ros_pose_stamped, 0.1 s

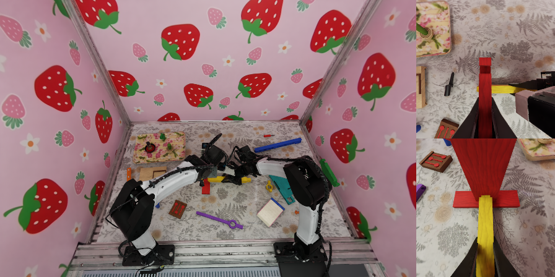R 322 -17 29, 2 70 -71, 100 -4 -2, 22. L 324 73 131, 52 -4 -86, -5 -100 2, 16. Camera -107 71 893, 63 -1 -78, -2 -100 0
right_pose: {position: {x: 0.3223, y: -0.0166, z: 0.0290}, orientation: {x: -0.671, y: -0.637, z: -0.267, w: 0.268}}
right_gripper: {position: 0.0218}
left_pose: {position: {x: 0.3242, y: 0.0732, z: 0.1309}, orientation: {x: 0.963, y: -0.020, z: 0.268, w: 0.014}}
left_gripper: {position: 0.0165}

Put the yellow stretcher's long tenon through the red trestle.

right_pose: {position: {x: 0.3234, y: -0.0097, z: 0.0290}, orientation: {x: -0.669, y: -0.639, z: -0.270, w: 0.264}}
right_gripper: {position: 0.0000}
left_pose: {position: {x: 0.3196, y: 0.0757, z: 0.1233}, orientation: {x: 0.966, y: -0.021, z: 0.256, w: 0.008}}
left_gripper: {position: 0.0000}
